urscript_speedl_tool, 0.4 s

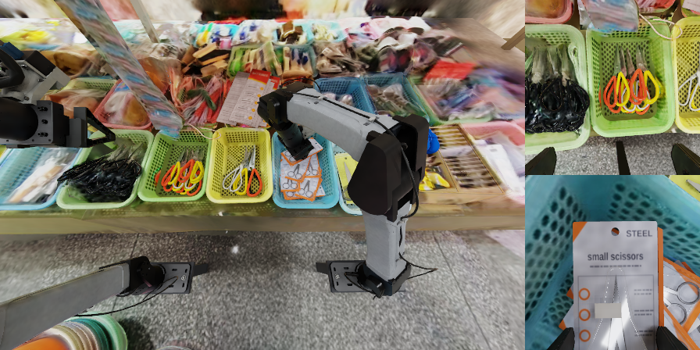R 129 460 339, 41 89 18, 48 -5 -87, 63. L -365 247 220, 2 88 47, 100 -2 -1, 92. Camera 575, -1 89 46, 100 1 0

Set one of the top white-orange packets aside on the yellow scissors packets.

speedl(in_tool([0.028, 0.022, -0.015, 0.07, 0.03, -0.14]), a=5) # right
rq_move(100) # right
speedl(in_tool([0.000, 0.000, 0.000, 0.00, 0.00, 0.00]), a=5) # left
rq_move(0) # left
